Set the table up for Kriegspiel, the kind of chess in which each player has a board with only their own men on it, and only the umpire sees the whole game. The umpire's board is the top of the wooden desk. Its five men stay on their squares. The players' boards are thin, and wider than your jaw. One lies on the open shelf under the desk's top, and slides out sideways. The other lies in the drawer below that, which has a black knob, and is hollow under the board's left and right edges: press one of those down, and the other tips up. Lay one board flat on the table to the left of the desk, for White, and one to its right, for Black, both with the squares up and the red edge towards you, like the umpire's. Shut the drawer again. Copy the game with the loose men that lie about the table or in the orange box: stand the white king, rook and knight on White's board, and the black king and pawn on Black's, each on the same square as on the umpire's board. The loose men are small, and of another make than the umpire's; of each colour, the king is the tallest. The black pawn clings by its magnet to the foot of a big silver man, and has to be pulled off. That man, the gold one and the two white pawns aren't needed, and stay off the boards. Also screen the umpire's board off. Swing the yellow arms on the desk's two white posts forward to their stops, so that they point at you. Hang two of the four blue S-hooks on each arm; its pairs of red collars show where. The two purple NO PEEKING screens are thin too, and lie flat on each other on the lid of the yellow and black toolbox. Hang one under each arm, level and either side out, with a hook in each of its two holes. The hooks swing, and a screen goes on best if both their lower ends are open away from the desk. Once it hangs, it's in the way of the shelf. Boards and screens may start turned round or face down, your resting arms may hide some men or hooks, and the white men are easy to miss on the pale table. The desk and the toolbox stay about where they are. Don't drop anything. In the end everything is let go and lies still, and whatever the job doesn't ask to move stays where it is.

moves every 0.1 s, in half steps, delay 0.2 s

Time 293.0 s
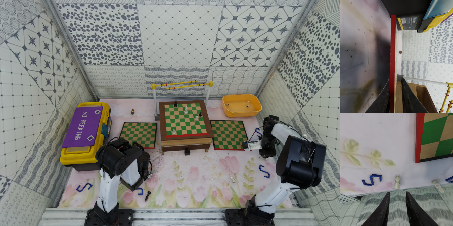C551 R630707349527596493524500597030 L454706363466523591500403524031

L500498502500498500525
L498498500500498500509
hold
hold
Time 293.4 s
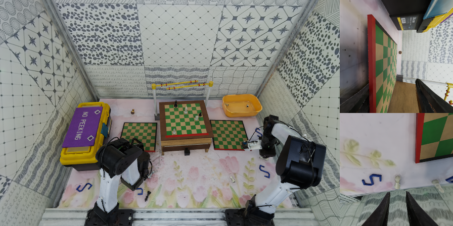C551 R630707349527596493524500597030 L454706363466522591500403524075

hold
hold
hold
hold
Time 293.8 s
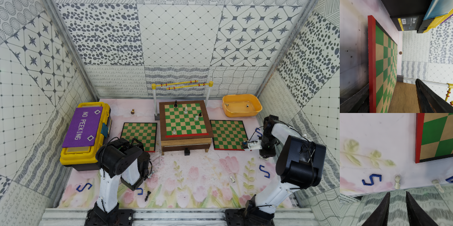C551 R630707349527596493524500597030 L454707363465523591500403525076

hold
hold
hold
hold
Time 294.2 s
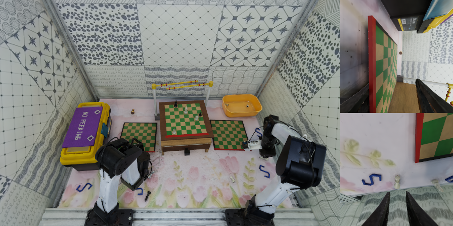C551 R630707350527596493524500597030 L454706363465523591500403524076

L497528484472502498500
L494558468444502498500
L496540476444502492500
L495532486450500491500
L501534482460502497500
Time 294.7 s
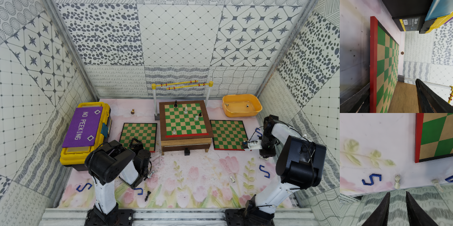C551 R630707350527596493524500597030 L454705362465531589497405532076

L510532475470506502500
L514532465477508509500
L518522465483508511500
L521518459485510515500
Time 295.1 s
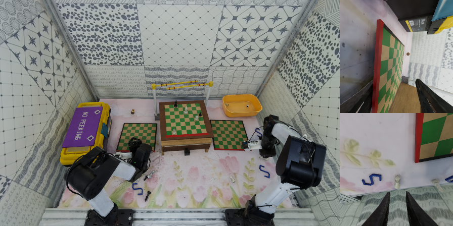C551 R630707350527596493524500597030 L453706361466544583494411545076

L515516455485510517500
L503492460485506517464
L492472465485504517464
L493446484493500510481
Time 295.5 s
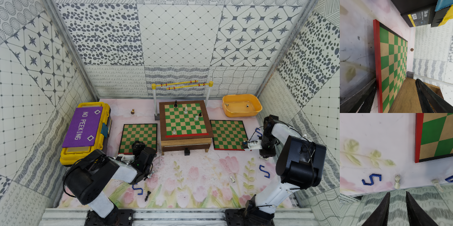C551 R630707350527596493524500597030 L458707357469547582501413550067

L504436500502500502500
L506460504
L502488498498500506500
L498508494493500508500
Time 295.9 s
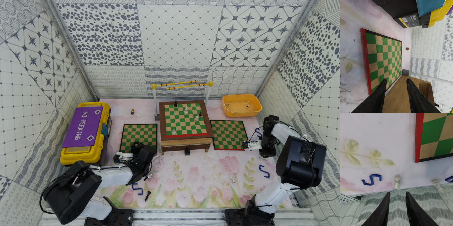C551 R630707350527596493524500597030 L458697355470546583501413549040

L500508494493500508500
L502506496496500506500
L502504498
L502504500
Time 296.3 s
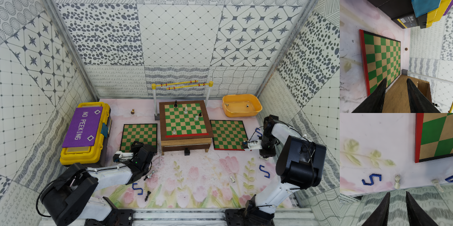C551 R630707350527596493524500597030 L458696355469547583502413550040

L502504500
L502504500
hold
hold
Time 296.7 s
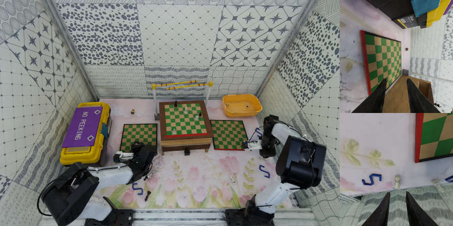C551 R630707350527596493524500597030 L458696355468547582503414550040

hold
R508526505504504498500
R517554511506508498500
R516562505504508498500
R512562499498508500500
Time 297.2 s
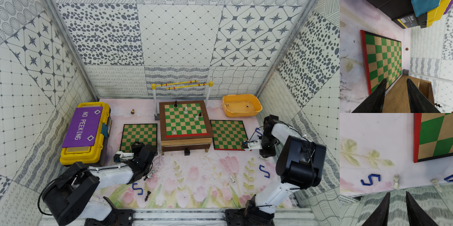C551 R630708350528596495524498597030 L458697355468547582503414551040

R507554488494508502500
R505548484494506504500
R505538482492506503500
R503532484492504503500
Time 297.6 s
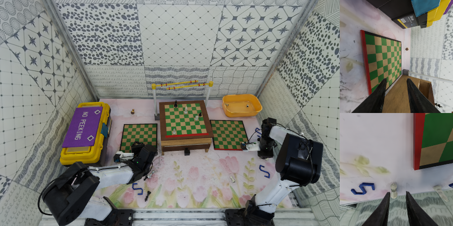C551 R631714351528596496525496597030 L458697355468547582503414551040

R501526486494504502500
R501524488494504502500
R501522486494504502500
R501522486494504504500
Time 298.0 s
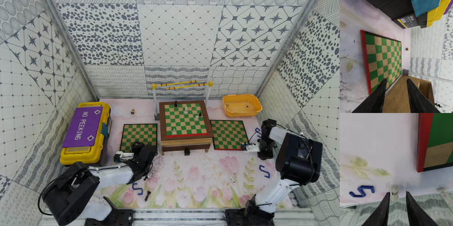C551 R631715351528596496526497597030 L458697355468547582503414551040

R501520488494504502500
R501514490
R498506494
hold
